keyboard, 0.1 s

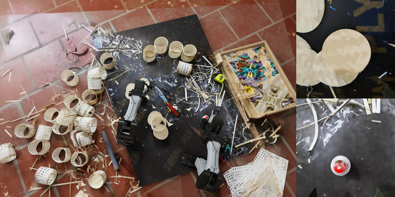R 408 1327 200, 16 83 53, 95 1 -30, 71. L -54 1339 365, 6 98 17, 70 8 -71, 92. Camera 1423, 0 96 26, 100 0 0

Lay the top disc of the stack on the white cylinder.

R> x1
